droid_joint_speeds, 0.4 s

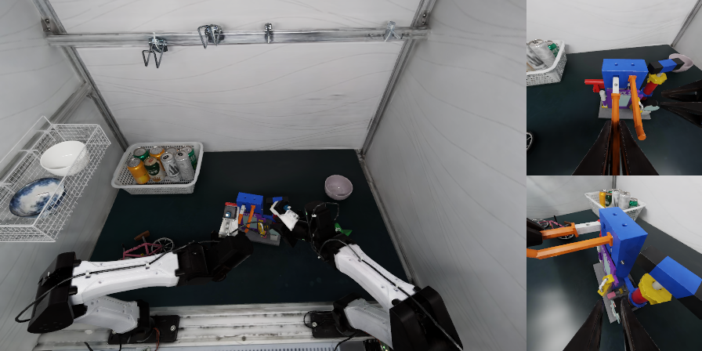R joints 23 62 30 0 -27 -19, 271 -104 153, 52 71 -47, 82 -56 5, 22. L joints -72 79 56 -23 -49 -39, 231 19 197, 86 -19 -48, -21 -98 0, 9. Camera -138 -58 879, 65 -1 -76, -2 -100 -1

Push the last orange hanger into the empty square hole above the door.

[0.00, 0.00, 0.00, 0.00, 0.00, 0.00, 0.75, 0.02, 0.00, 0.00, 0.01, 0.01, 0.02, 0.95]
